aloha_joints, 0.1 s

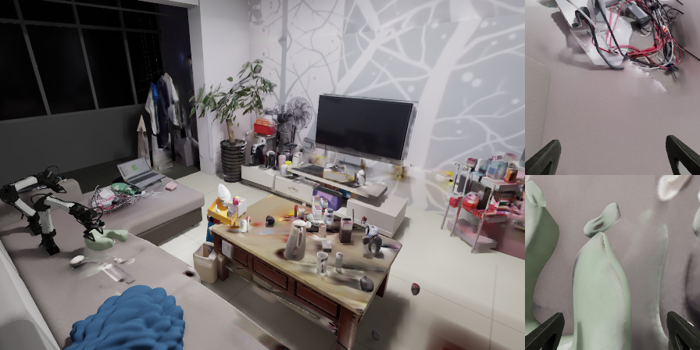R joints -53 96 73 -40 2 2, 240 -528 135, 23 -38 -89, -82 -57 3, 93. L joints 26 64 65 -52 17 20, 286 287 247, 66 0 -75, 1 -100 0, 94. Camera -313 -2601 1367, 71 59 -39, 64 -77 0
[0.453, 1.122, 1.131, -0.911, 0.289, 0.346, 0.99, -0.922, 1.682, 1.280, -0.707, 0.043, 0.026, 0.99]

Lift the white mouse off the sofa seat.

[0.453, 1.122, 1.131, -0.911, 0.291, 0.346, 1.00, -1.051, 1.519, 1.184, -0.667, -0.039, -0.274, 1.00]
